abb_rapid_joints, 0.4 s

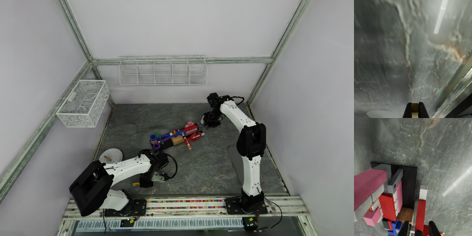R joints 17 125 117 -74 -10 79, 426 -150 126, 6 20 -98, -88 -45 -15, 22. L joints -45 80 39 -63 -9 39, 115 223 41, -6 28 -96, -100 -9 4, 8. Camera -114 58 871, 64 -2 -77, -2 -100 1
T_ROB_R: MoveAbsJ [16.6,125.2,116.5,-74.2,-10.3,78.8], vmax, fine, tool0;
T_ROB_R: g_MoveTo 21.7;
T_ROB_L: MoveAbsJ [-45.1,79.8,39.3,-63.0,-9.1,39.2], vmax, fine, tool0;
T_ROB_L: g_MoveTo 8.0;

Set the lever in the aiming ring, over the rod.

T_ROB_R: MoveAbsJ [23.5,112.6,101.1,-61.0,-3.6,79.4], vmax, fine, tool0;
T_ROB_R: g_MoveTo 21.4;
T_ROB_L: MoveAbsJ [-28.0,72.4,49.7,-75.1,-4.6,53.8], vmax, fine, tool0;
T_ROB_L: g_MoveTo 0.0;
